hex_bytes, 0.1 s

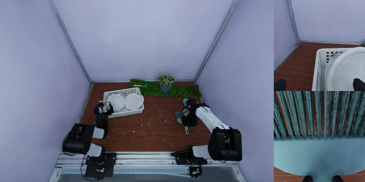R 347 812 342, 0 100 -2, 99 0 -10, 28. L -286 740 491, -21 6 98, 98 5 21, 93. Camera 881, -2 76 65, 100 3 0

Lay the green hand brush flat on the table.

7727C58677FA7DE7B2BDC800800800800800800000
